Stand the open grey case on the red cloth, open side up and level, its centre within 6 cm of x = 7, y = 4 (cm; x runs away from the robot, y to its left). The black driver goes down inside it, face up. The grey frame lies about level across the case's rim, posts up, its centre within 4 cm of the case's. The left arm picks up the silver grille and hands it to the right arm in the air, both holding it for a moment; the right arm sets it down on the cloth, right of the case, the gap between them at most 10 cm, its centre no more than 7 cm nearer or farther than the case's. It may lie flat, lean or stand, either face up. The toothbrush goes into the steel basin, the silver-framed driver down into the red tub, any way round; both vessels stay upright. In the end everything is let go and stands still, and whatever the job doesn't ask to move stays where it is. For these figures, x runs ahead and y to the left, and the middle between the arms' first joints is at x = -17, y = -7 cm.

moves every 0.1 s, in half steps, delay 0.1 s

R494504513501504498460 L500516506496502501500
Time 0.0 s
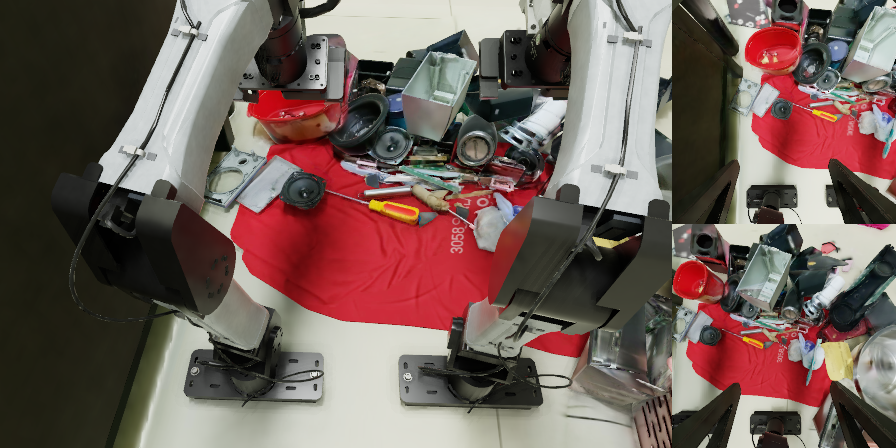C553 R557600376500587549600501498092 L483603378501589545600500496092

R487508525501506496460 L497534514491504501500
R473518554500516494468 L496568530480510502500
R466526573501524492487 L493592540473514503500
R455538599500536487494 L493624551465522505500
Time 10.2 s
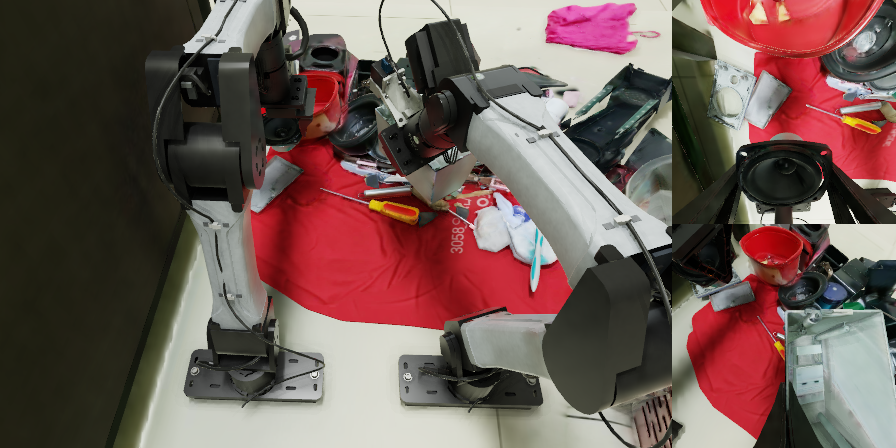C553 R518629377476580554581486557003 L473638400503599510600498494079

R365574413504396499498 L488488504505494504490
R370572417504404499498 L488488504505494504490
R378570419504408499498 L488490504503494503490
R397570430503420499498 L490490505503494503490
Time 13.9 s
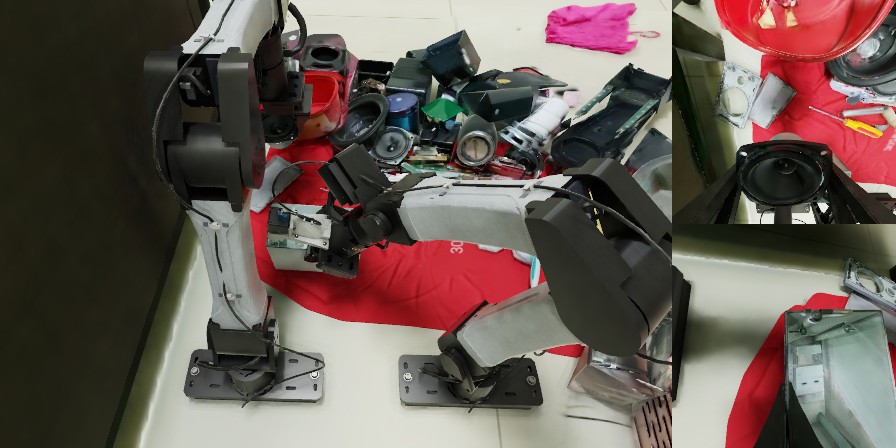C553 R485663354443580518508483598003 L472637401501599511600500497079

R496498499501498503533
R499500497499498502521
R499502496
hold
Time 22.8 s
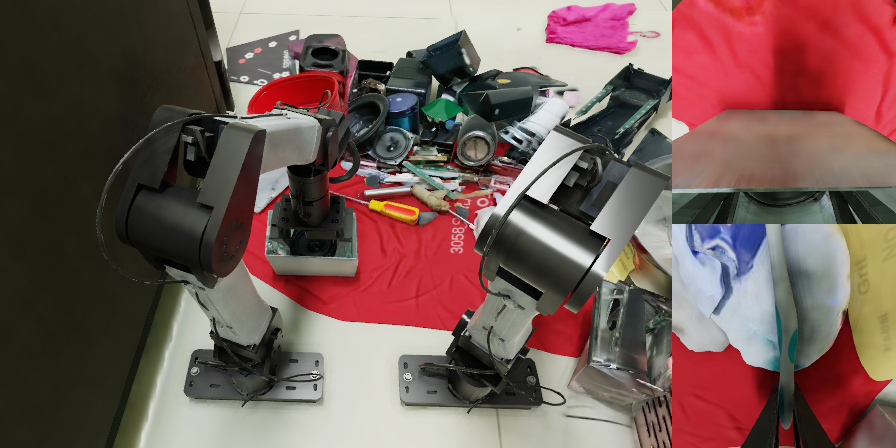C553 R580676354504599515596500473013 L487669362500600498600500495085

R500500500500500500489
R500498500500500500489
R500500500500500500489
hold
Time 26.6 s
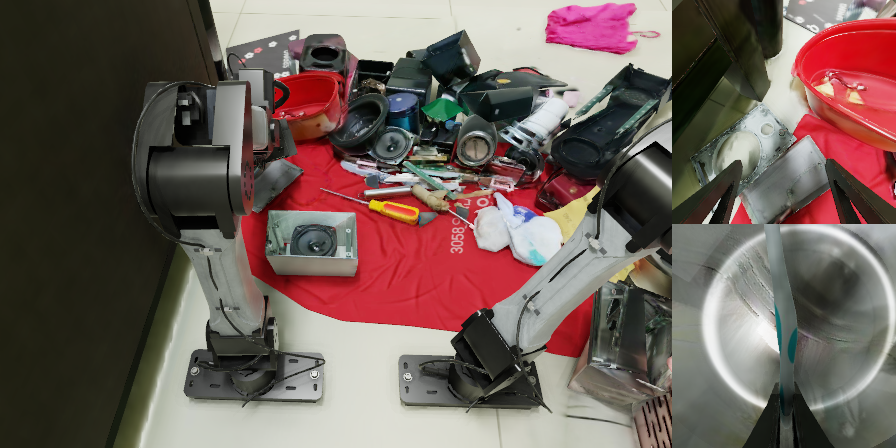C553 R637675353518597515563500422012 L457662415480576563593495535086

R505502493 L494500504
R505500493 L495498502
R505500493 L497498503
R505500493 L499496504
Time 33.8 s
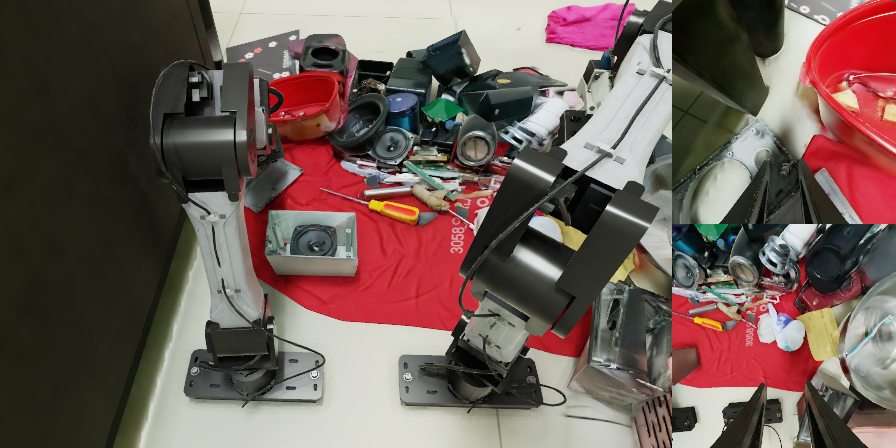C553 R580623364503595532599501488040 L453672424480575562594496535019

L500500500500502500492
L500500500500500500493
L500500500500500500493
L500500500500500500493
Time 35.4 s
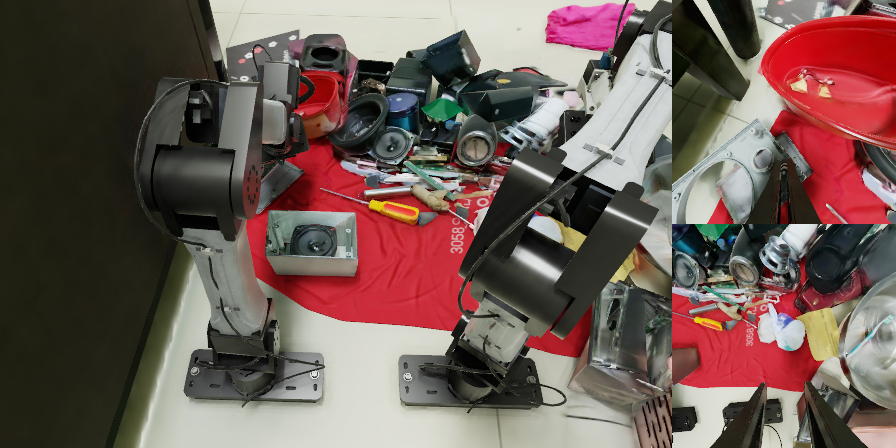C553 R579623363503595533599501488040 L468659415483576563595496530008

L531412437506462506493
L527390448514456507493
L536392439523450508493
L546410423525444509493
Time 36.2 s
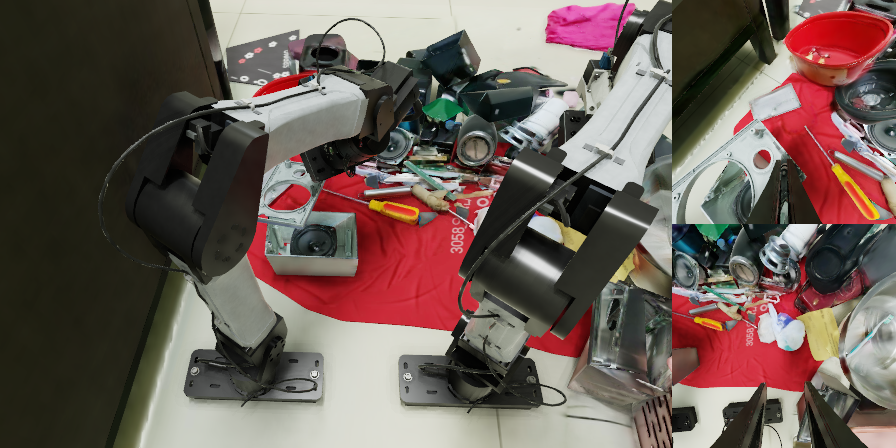C553 R579623363503595533599501488040 L489642386457575550582510556008

L522526461530462500493
L512538477527474497493
L499538485519484500493
L489540483511490506493
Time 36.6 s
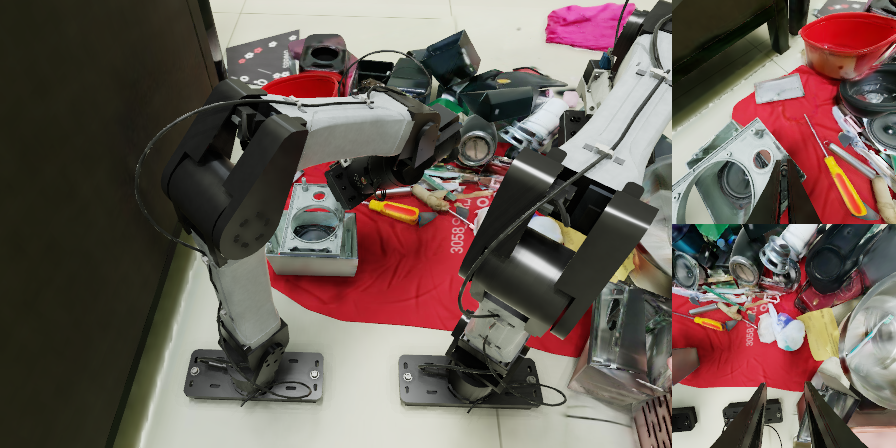C553 R579623363503595533599501488040 L495647379451572549572502569008

L486534487506494508493
L485530488505498510493
L484520490505500510493
L484514490502500511493
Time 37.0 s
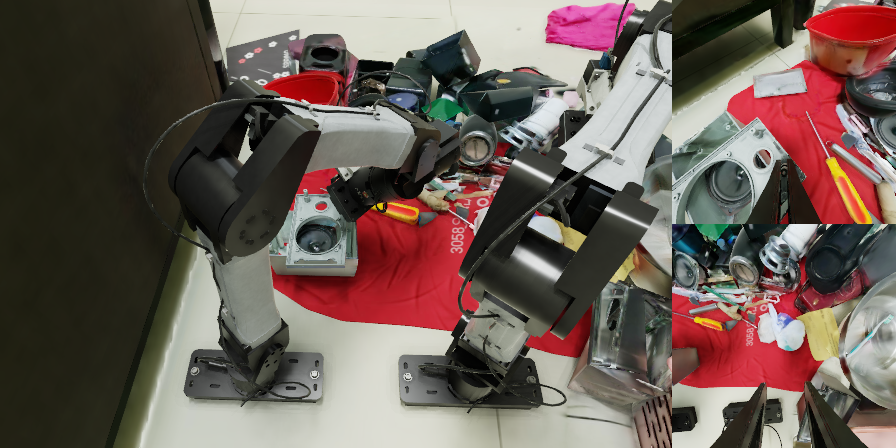C553 R579623363503595533599501488040 L495651379450571550570499571008

L487512489500500511493
L487512489501500509493
L487512489501500509493
L487512489501500509493
L487512489501500509493
L487512489499500508493
L487512489499500508493
L487510489501500509493
L487512489499500508493
L487512489499500508493
L487512489499500508493
L487510489499500508493
L487510489499500508493
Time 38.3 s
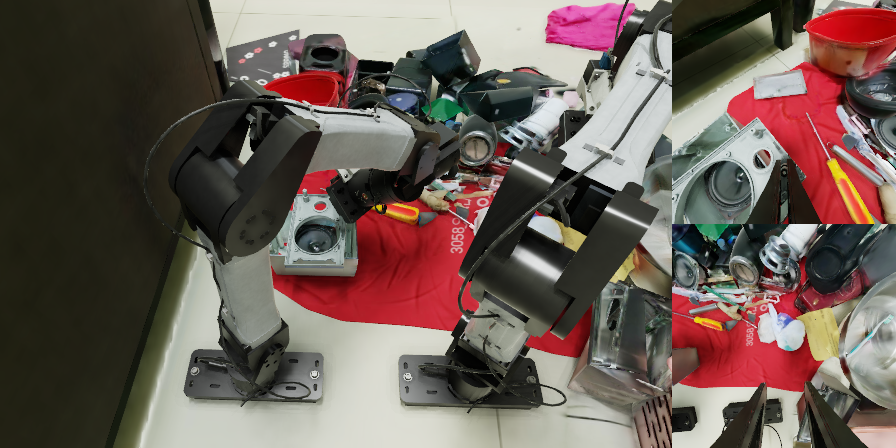C553 R579623363503595533599501488040 L495651379449570550570500571007

L491510490500500506493
L491510490500500506493
L491508490500498506493
L493508491
L493508491
L494508492
L494508492
L494508492
L494508492
L494508492
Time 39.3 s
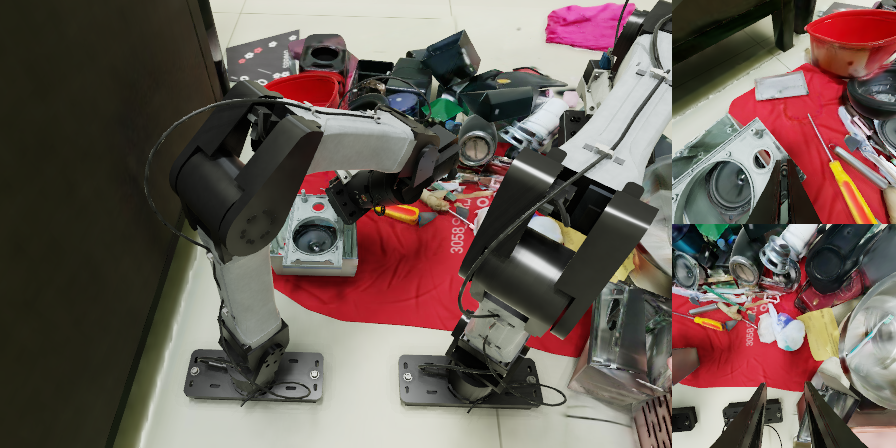C553 R579623363503595533599501488040 L494652379448569551570500571007

L494508494
L494508494
L496506494
L498506495
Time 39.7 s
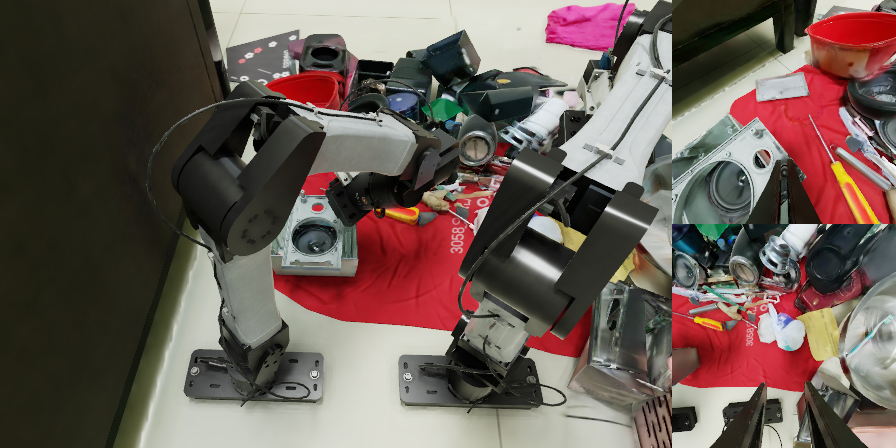C553 R579623363503595533599501488040 L494652378447568551570500571007

L498506495
L498506495497500501540
L498506495497500501540
L498502495497500501540
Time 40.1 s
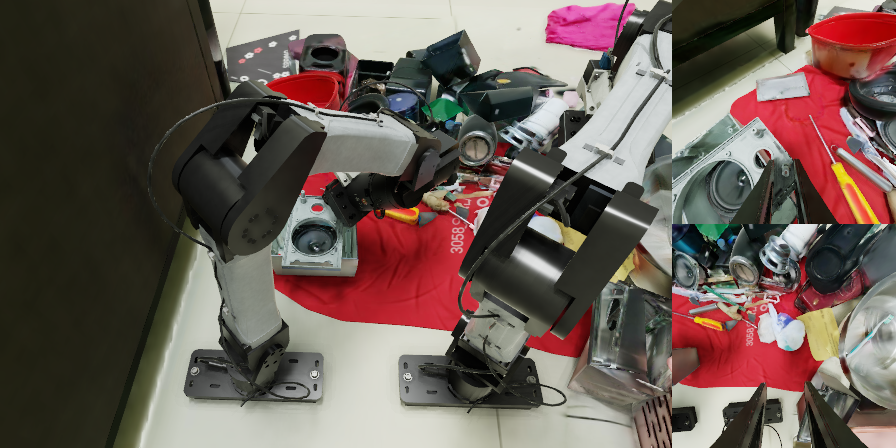C553 R579623363503595533599501488040 L494652378447568551570500572033

L499498497498502499540
L505484493497502501538
L508470488497502501518
L523444489
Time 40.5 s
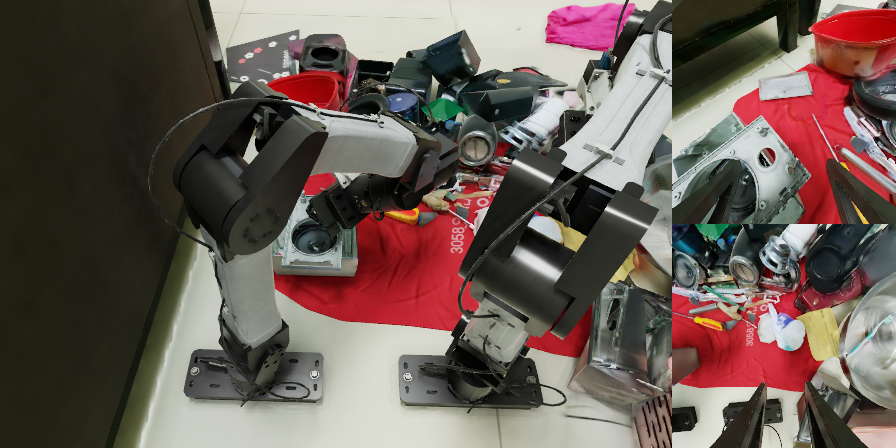C553 R579623363503595533599501488040 L493652377445568549569503572090

L540420495505502493500
L562426528496510482500
L578444557485518471500
L597466587475522464500
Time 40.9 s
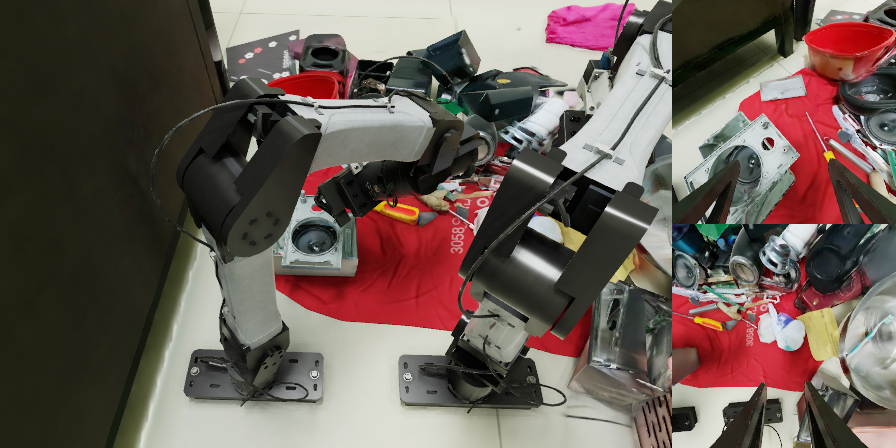C553 R579623363503595533599501488040 L499643377449570550571502571091

L608484603468524459500
L624500605478508448500
L633512599489492439500
L610530591495482441500
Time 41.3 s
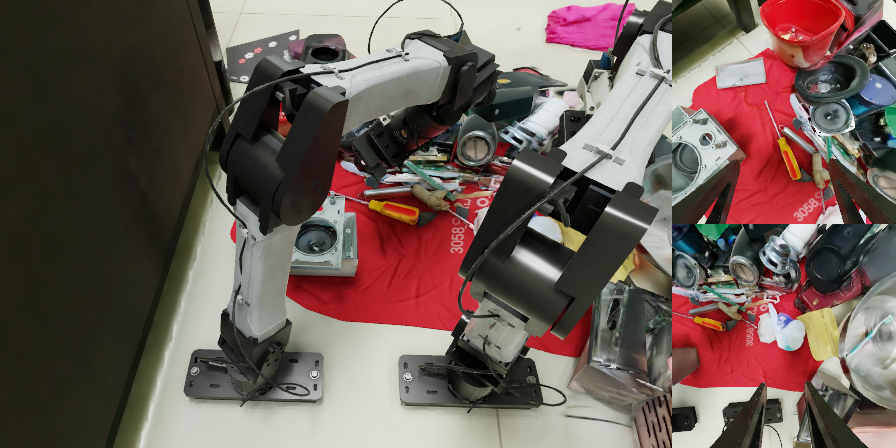C553 R579623363503595533599501488040 L517641394469584544572491569091

L582544588498476446500
L538550575497482465500
L514550564499492478500
L501534545500498489500
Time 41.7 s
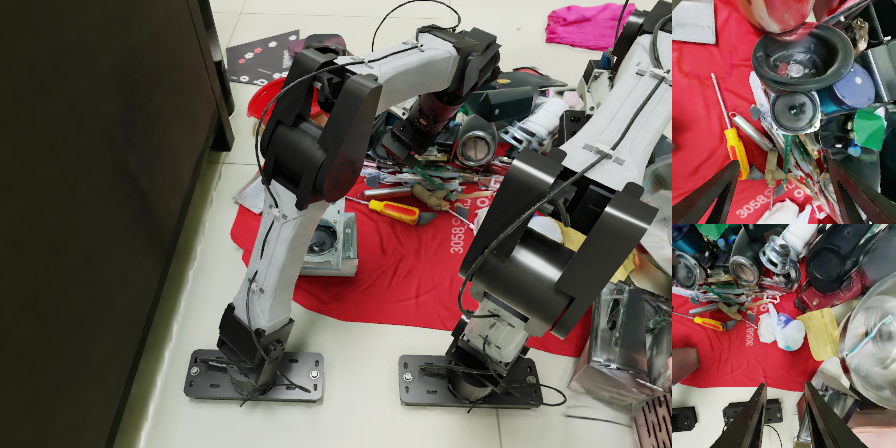C553 R579623363503595533599501488040 L529651408484590541560476576091

L493524532
L492514516
L494508511498506499500
L494504506497506501500
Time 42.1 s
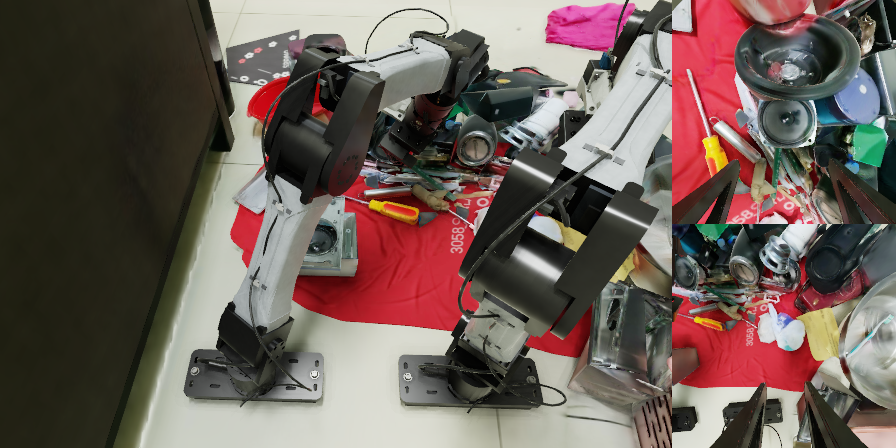C553 R579623363503595533599501488040 L529655412487590541557473578091

L494504504497506501500
L494502504497506501500
L494502504497506501500
L494502506
L494502506
L494502506
L494502504
L494502504
L494502504
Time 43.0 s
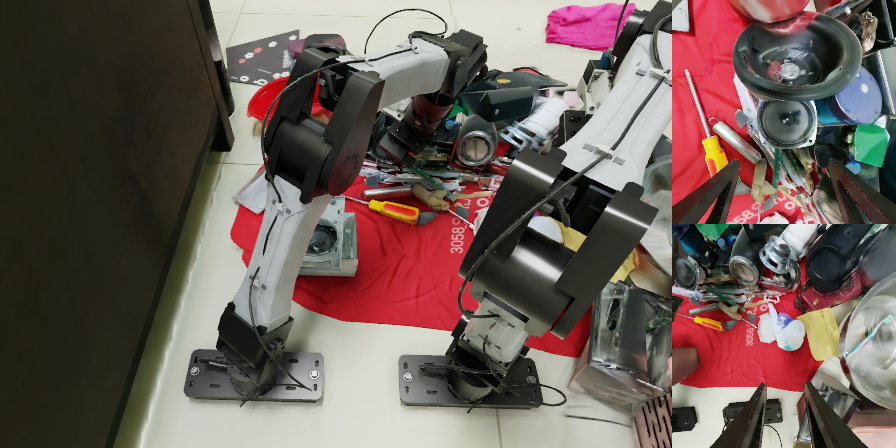C553 R579623363503595533599501488040 L529655412488591541557473577091

L496502505
L497502503
L497502503
L497502503
L497502503
L497502503
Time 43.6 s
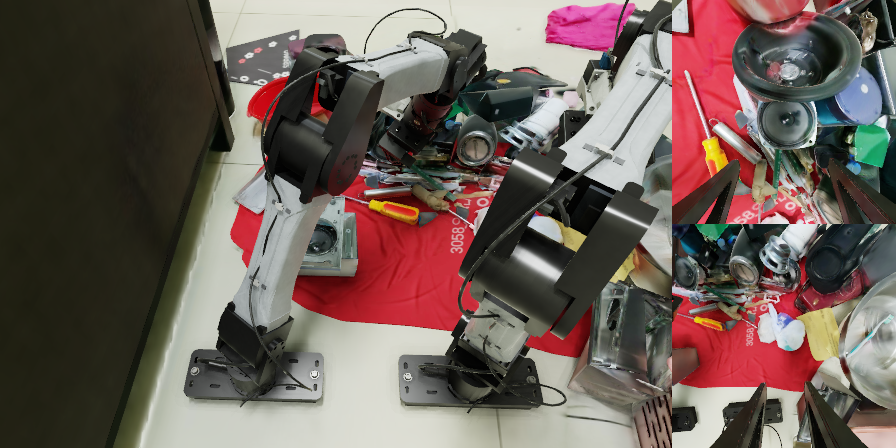C553 R579623363503595532599501488040 L528655412488591541558473577091

L497502503
hold
hold
hold
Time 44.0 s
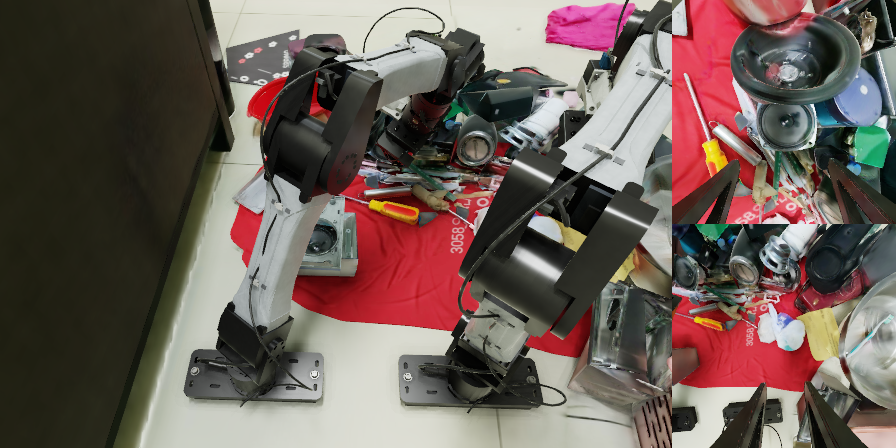C553 R579623363503595532599501488040 L528655413488591540559474576091

hold
L497510508
L492518516501498498500
L489526519
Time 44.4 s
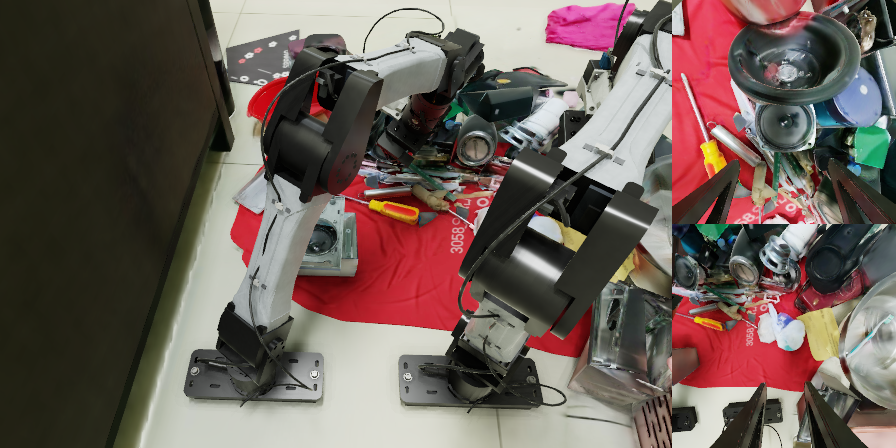C553 R579623363503595532599501488040 L528656414489591541559473576091

L487530519499498497500
L490526516
L494520513
L494518511
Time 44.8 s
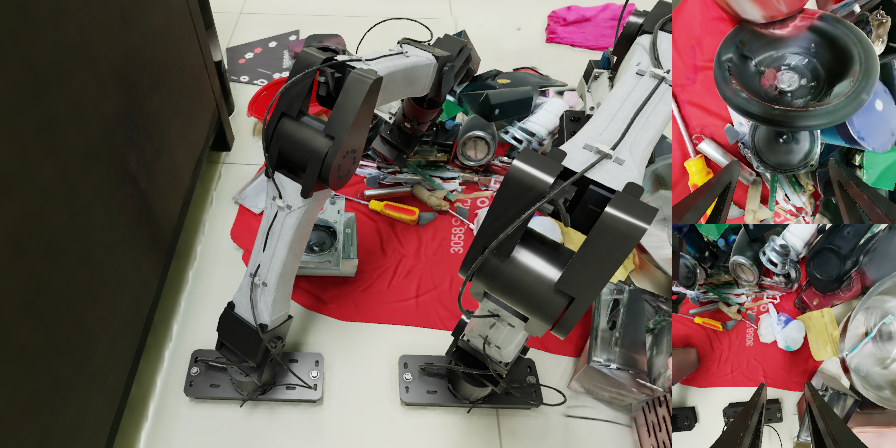C553 R579623363503595532599501488040 L526661417489591541557472577091

L496516511
L494518511
L492518510
L492518510
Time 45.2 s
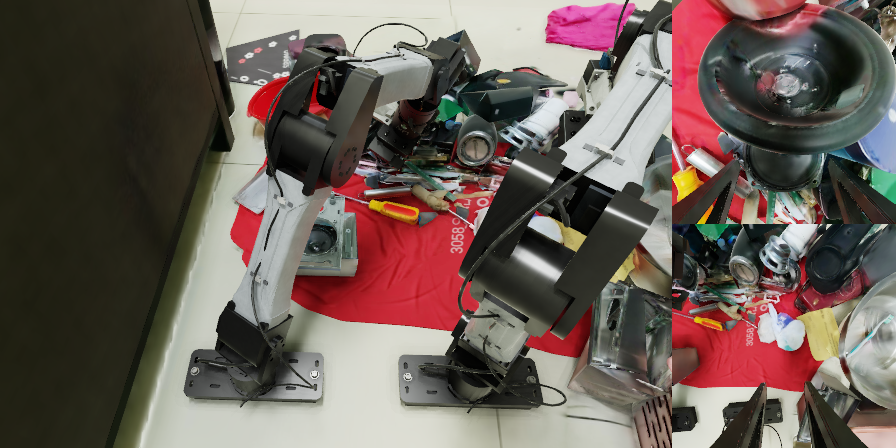C553 R579623363503595532599501488040 L525664419490591541557472577091

L492518510
L495512507
L497506503
hold
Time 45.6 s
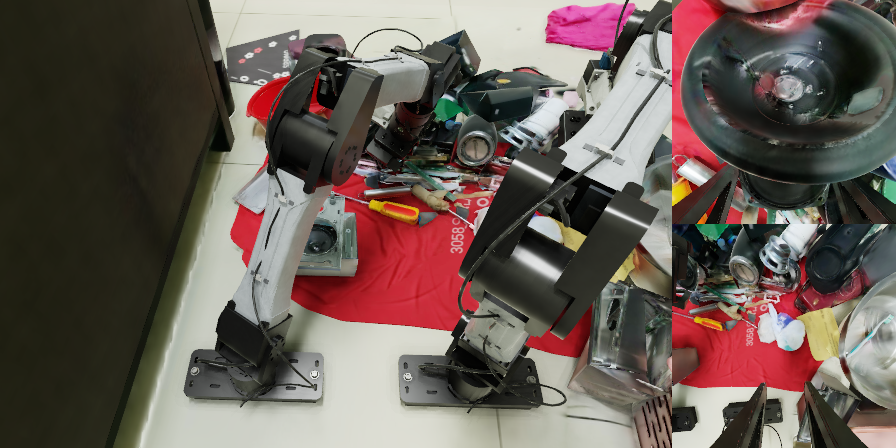C553 R579623363503595532599501488040 L524666421490591540558472577091

hold
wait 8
L497500501500500500473
L497500501500500500473
L500500500500500500485
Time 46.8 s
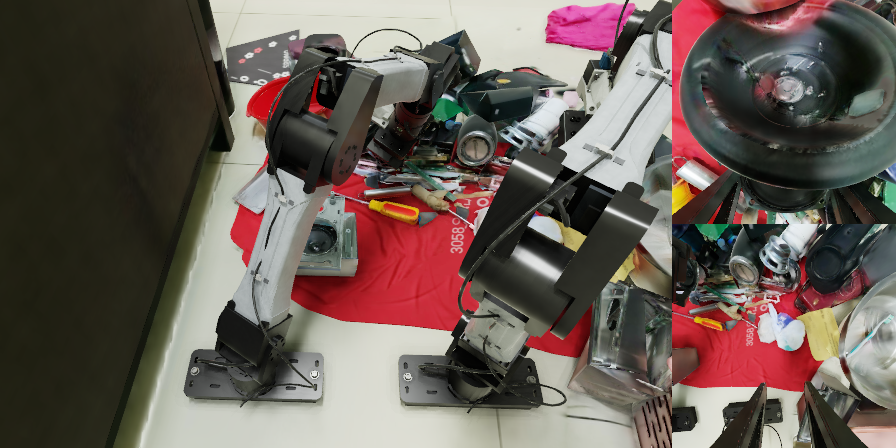C553 R579623363503595532599501488040 L524666421490591540558472577081

L500500500500500500485
L500500500500500500485
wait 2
L500486500
L502474501
L506458500
L514444503
L527430501508500496490
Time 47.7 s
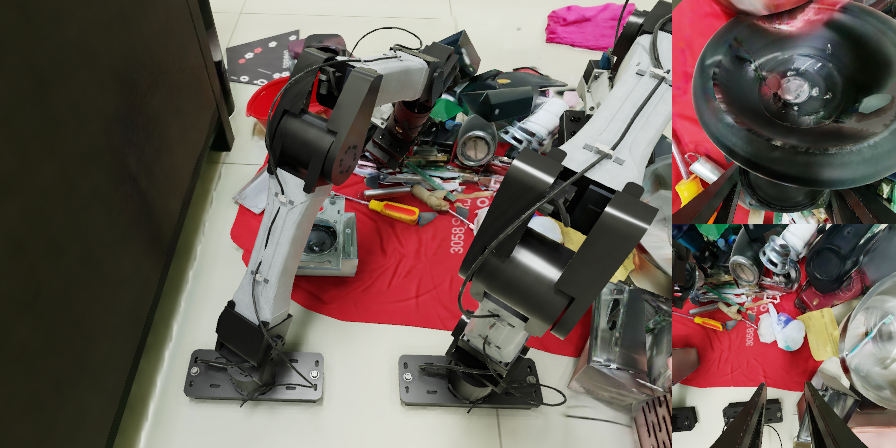C553 R579623363503595532599501488040 L523666419488592537558477578081

L537420498511500493490
L539416490511500493490
L545406486513500494490
L532396488515508495490
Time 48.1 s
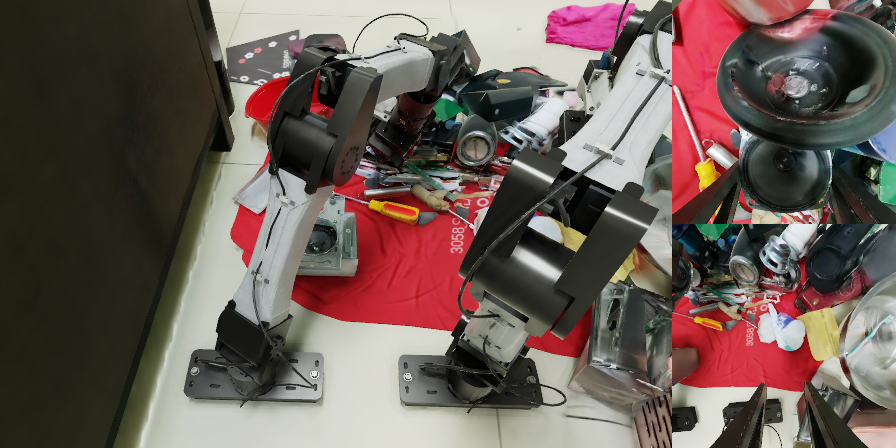C553 R579623363503595532599501488040 L524661417487593534559480578081

L516388491517514495490
L475372493516534497490
L444350495517552500490
L406348503515574505490
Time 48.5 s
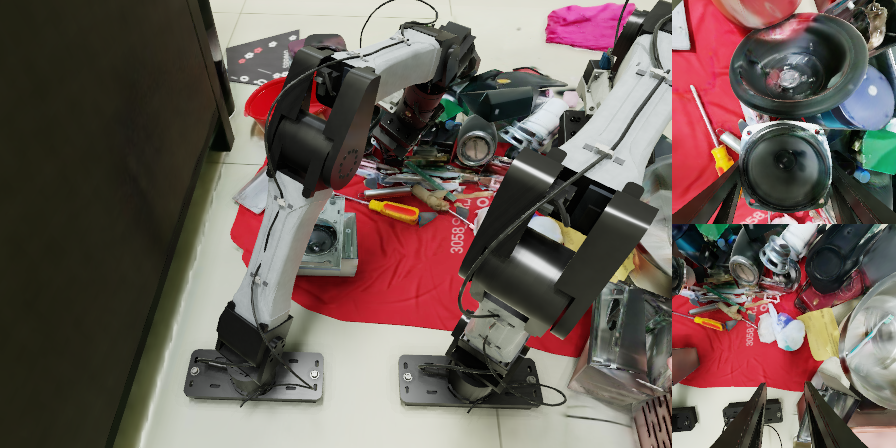C553 R579623363503595532599501488040 L524653414489593536566480573081

L380362517515590512490
L372404538511602517490
L378438553509610518490
L388462565509612518490
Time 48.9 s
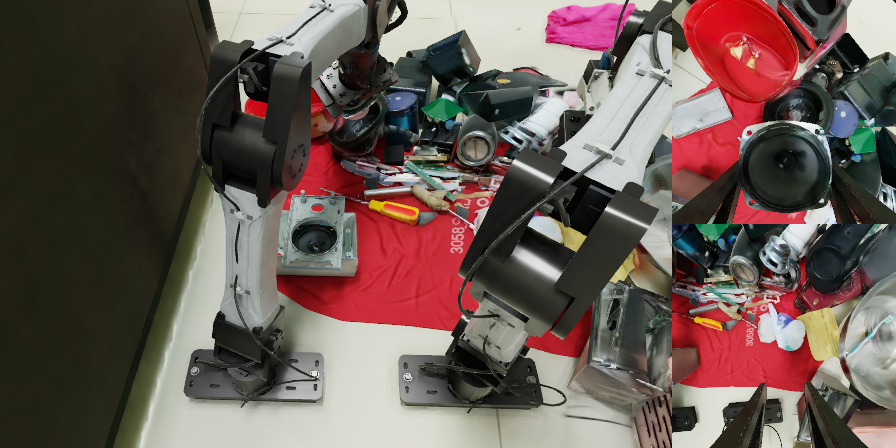C553 R579623363503595532599501488040 L501637420498591541587481545081

L398468575509614516490
L419478582512614515490
L434490581512612513490
L462510567510588508490
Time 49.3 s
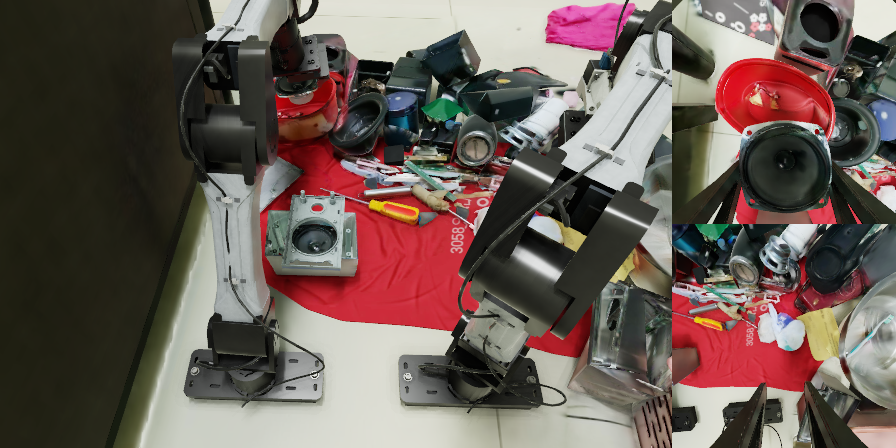C553 R579623363503595532599501488040 L476639432509593536599490503081

L483522560509566503490
L504536544504542499490
L514546539503528497490
L518546534501518496490
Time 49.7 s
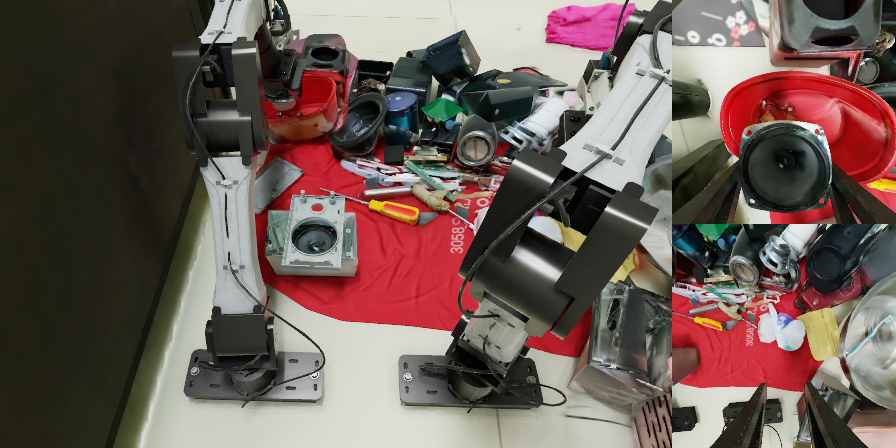C553 R579623363503595532599501488040 L469650440515595529597493475081

L515544535503512497490
L516526533506508496490
L515512531508506494490
L516498527510504495490
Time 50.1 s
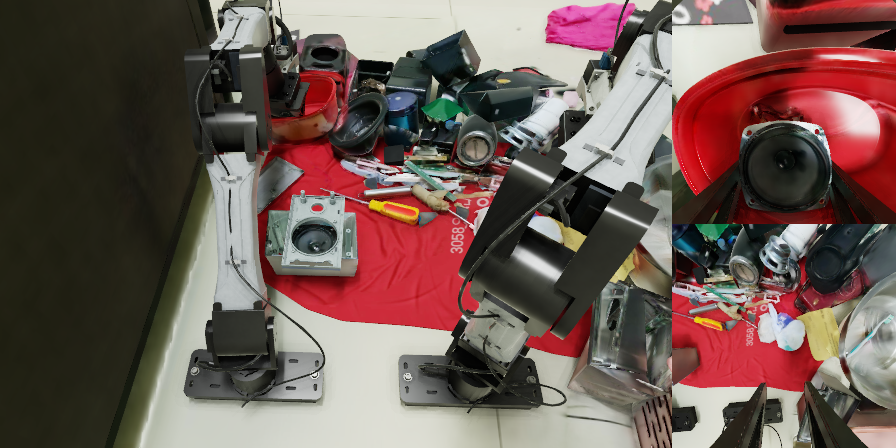C553 R579623363503595532599501488040 L469664443515596523595492471081

L517498525510504495490
L517498517506504494490
L518496508504504495490
L520496505502504494490
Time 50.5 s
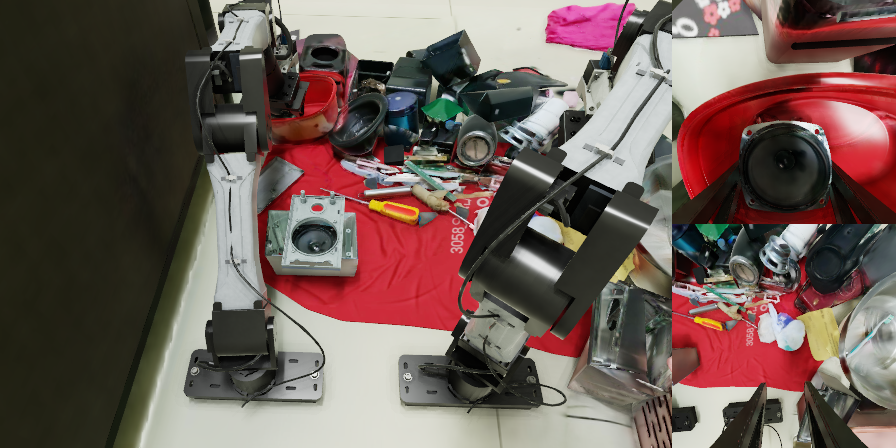C553 R579623363503595532599501488040 L469664445515595527595493471081

L520496505502506494490
L520496505502504494490
L520496505502504494490
L520496505502504494490
L520496505502504494490
L520496505502504494490
L518496504502504494490
L513496505502504494490
L511496504
L511496504
L511494504
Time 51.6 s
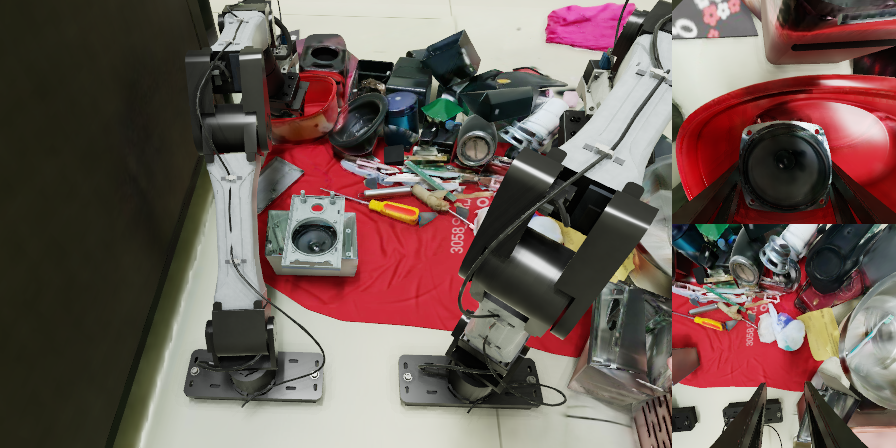C553 R579623363503595532599501488040 L469665446516595527595493471081

L511494504
L511494504
L511494504
L511494504
L510494501
L510494501
L510494501
L510496501
L510494501
L510494501
L510494501
L510494501501502496514
L510494501501502496512
L510494501501502498509
L508492503
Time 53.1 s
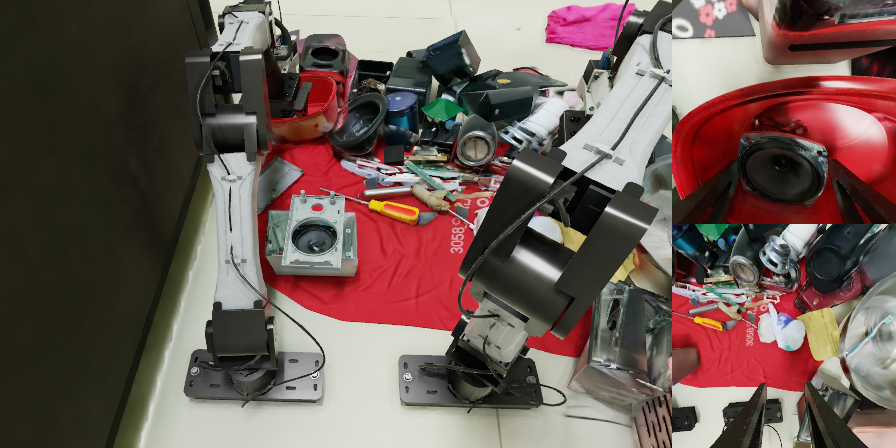C553 R579623363503595532599501488040 L469665446517595527595491470091

L506490502
L505488504
L506470500504502499500
L505452498506500502500
L505416491511500504500
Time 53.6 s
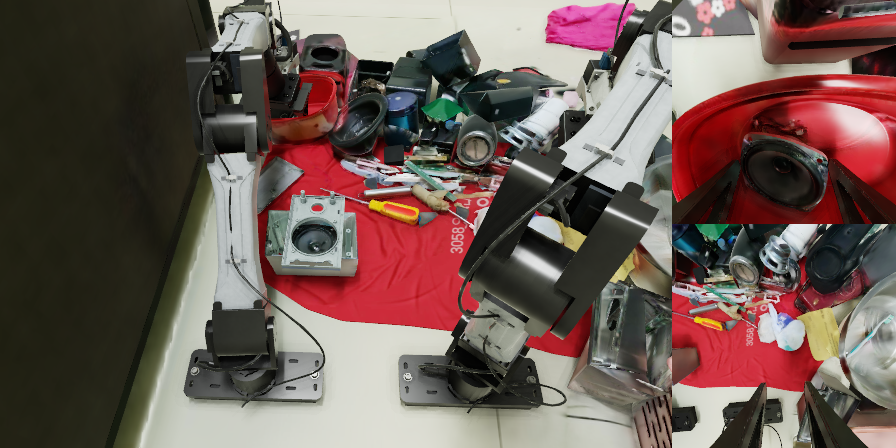C553 R579623363503595532599501488040 L469665445517595526595491470091

L505378487516498508500
L502346475522498510500
L498326463525500513500
L486360423508524520500
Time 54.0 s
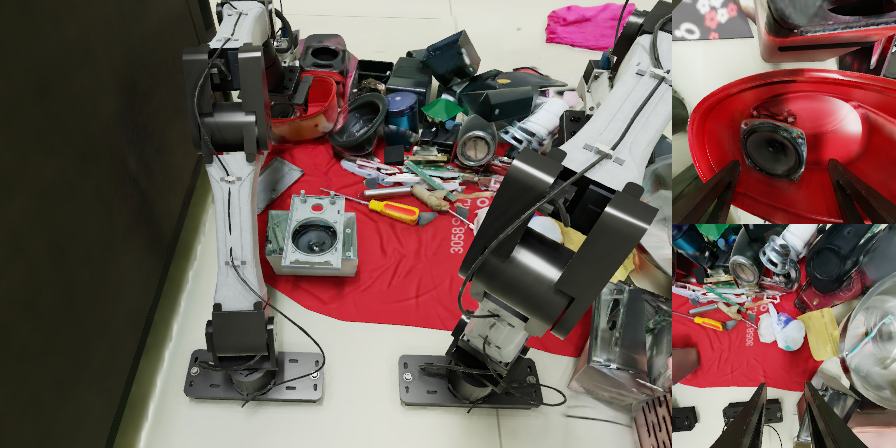C553 R579623363503595532599501488040 L470656443516595528595493470091

L477414384484548528500
L469470358470570536500
L460496353468584538500
L458510367473580535500
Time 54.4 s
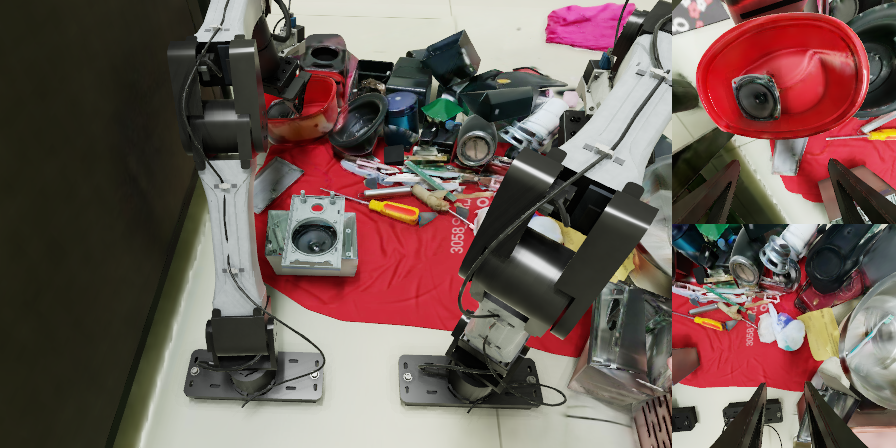C553 R579623363503595532599501488040 L469646424513598513586496449091

L454516389481574531500
L452540418490550522500
L451560439499530516500
L454562456502514511500
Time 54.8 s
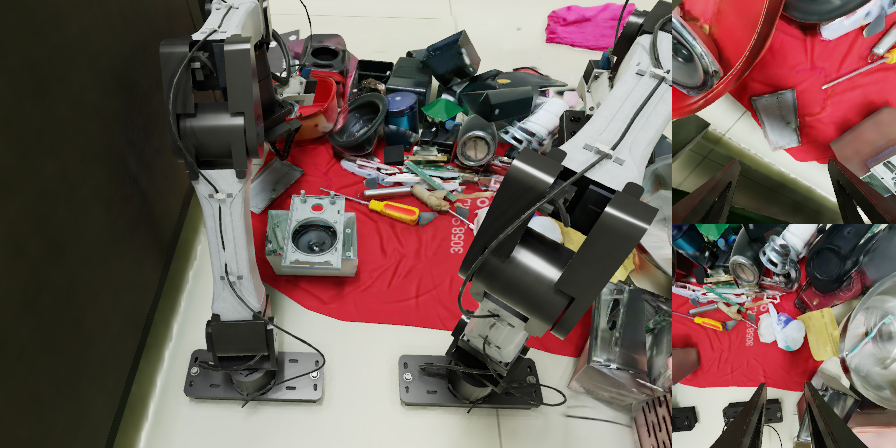C553 R579623363503595532599501488040 L465655408504600497565495424091

L459554465501506509500
L470530477504504508500
L476514483504502508500
L481496487504502506500
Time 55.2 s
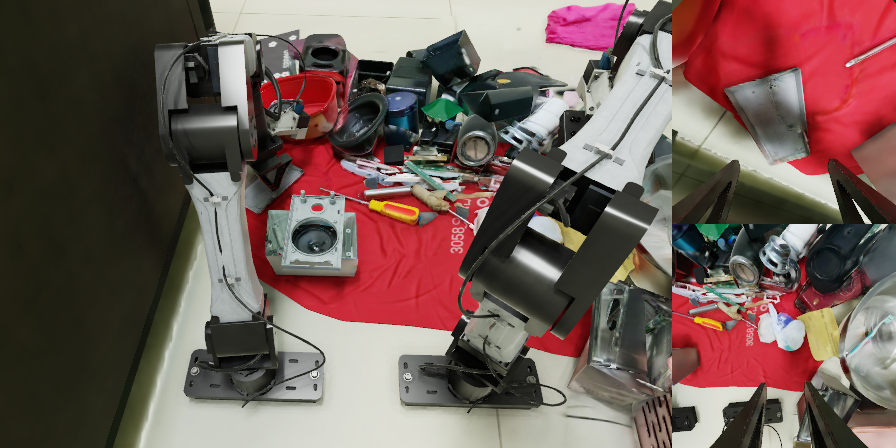C553 R579623363503595532599501488040 L460668403503600495562495422091

L484486490504500506500
L486480493504500506500
L487480494506500506500
L487478494506500506500
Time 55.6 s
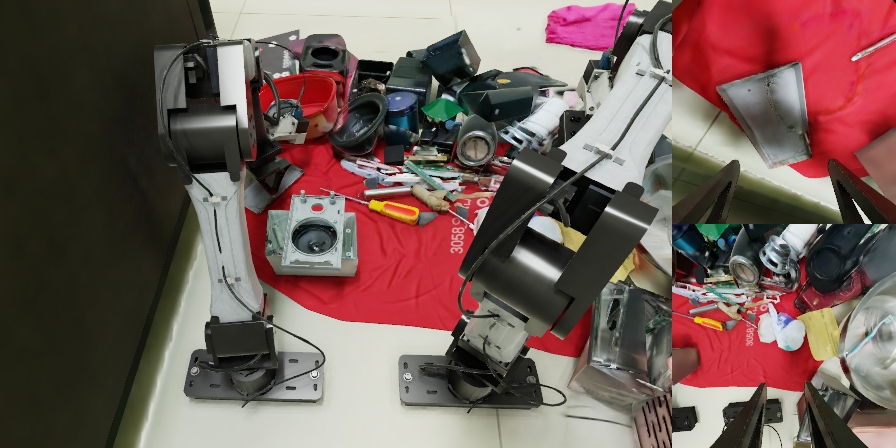C553 R579623363503595532599501488040 L460669403503600495561495421091

L487478494504500506500
L487476494504500506500
L487476494506498506500
L487476495506498506500
L487476494504498506500
L487474494504498506500
L487474494506498506500
L487474495506498506500
L487474494504498506500
L487474494504498506500
L487474495506498506500
L487476495506498506500
L487474495506498506500
L487474494506498506500
L487474494504498506500
L487474494504498506500
L487474495506498506500
L486474497506498506500
L487474494506498506500
L487474494506498506500
L487486494504490506500
L487498494504482506500
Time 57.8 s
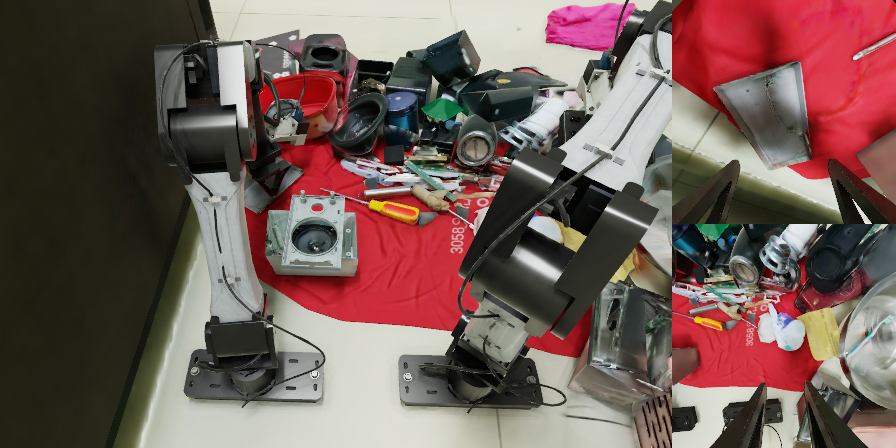C553 R579623363503595532599501488040 L460670403503600495561495421091

L488510492504474506500
L488520487502472507500
L488524487500476506500
L488528487500484506500
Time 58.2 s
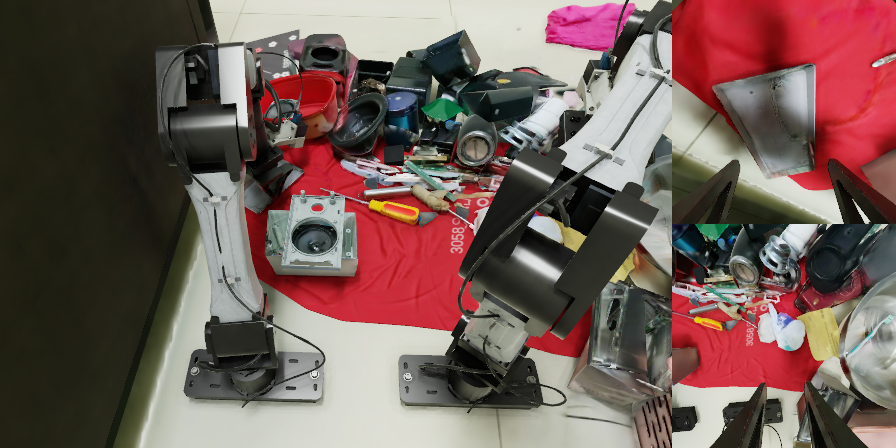C553 R579623363503595532599501488040 L460673403502600498567497426091

L489528488498490506500
L489532483496492505500
L488520485496494505500
L488510485496494505500
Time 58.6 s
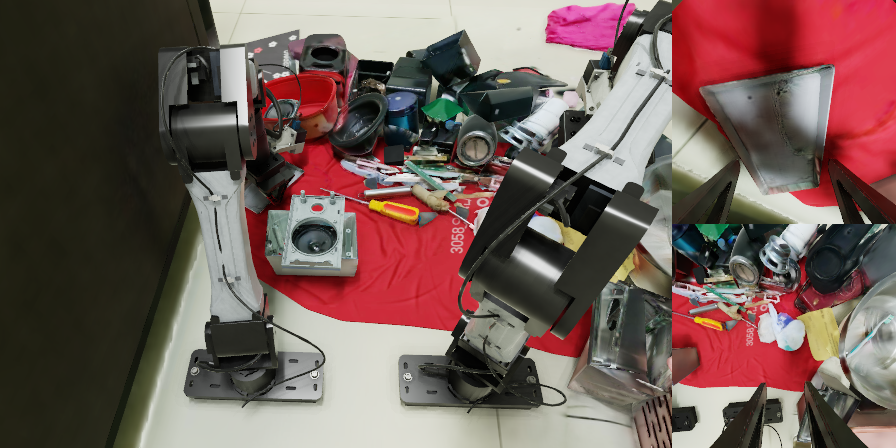C553 R579623363503595532599501488040 L460678403502600499570498428091

L489502488498494506500
L489500488498494506500
L489500488498494506500
L489500488498494506500
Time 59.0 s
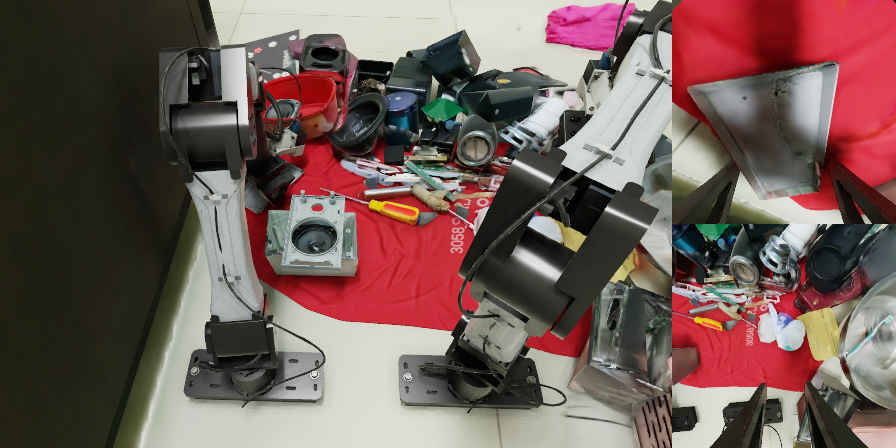C553 R579623363503595532599501488040 L460679403502600499570497429091

L489498490498496506500
L489498490498496506500
L489498490498496506500
L489498490498496506500
L489498490498496506500
L489498490498496506500
L489498490498496506500
L492496493
L493496495
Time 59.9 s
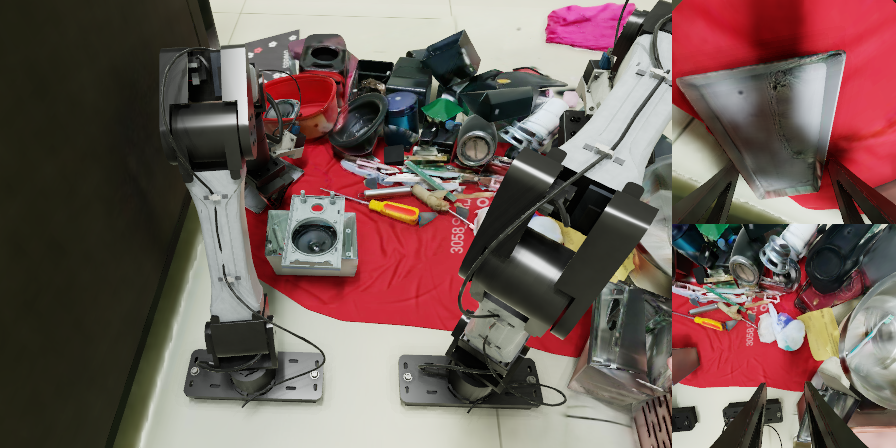C553 R579623363503595532599501488040 L459679402501600498571498429091

L495496496
L495494496
L495494496
L495494496
L495496496
L497496497
L497496497
L495496496
L495496496
L497496497
R500500500500500500540 L497494497500498500460
R500500500500500500540 L497492497500498500460
R500500500500500500532 L498492499502498501482
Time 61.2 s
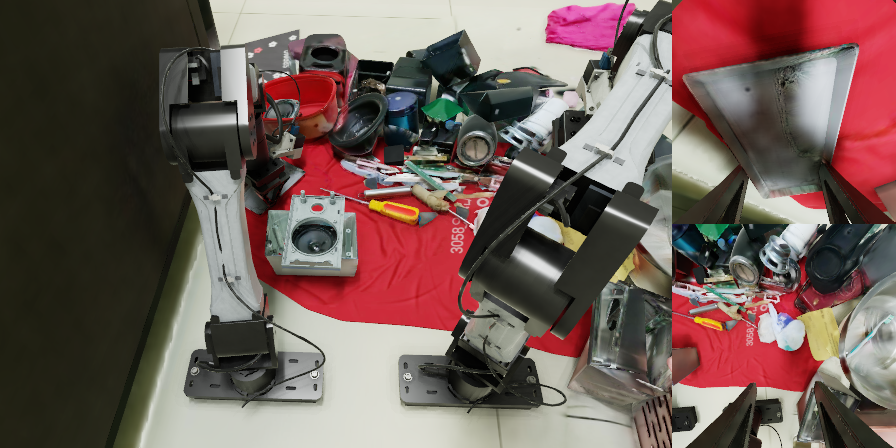C553 R579623363503595532599501488069 L459679402500600497571498430070

R500500500500500500514 L497490501502500501483
R500500500500500500507 L499476497502500501483
L499462496502500501483
L502434494
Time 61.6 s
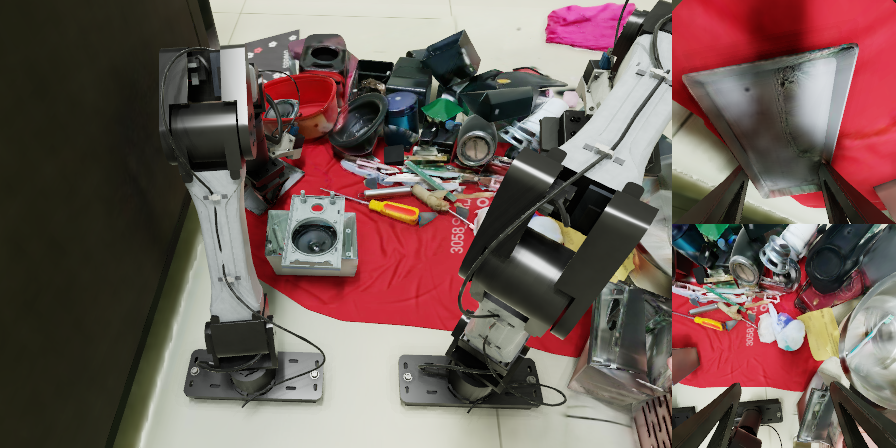C553 R579623363503595532599501488092 L459679401500600496572497430070

L502408501508500501490
L504378512515500501490
L509362518518500502490
L515342512518500502490
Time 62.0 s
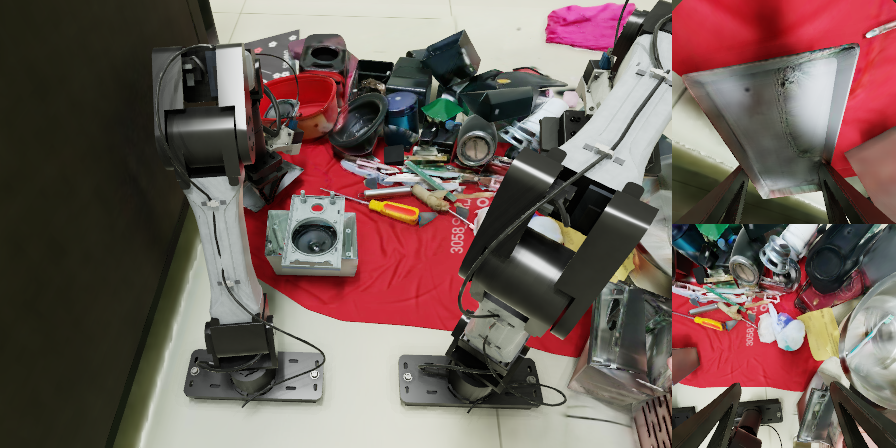C553 R579623363503595532599501488092 L459669396500600491572493431069

L521328505516500501490
R489506513504504508500 L543360523528480486490
R478510526509506518500 L566402542539458473490
R452518553517514538500 L588444545537438456490
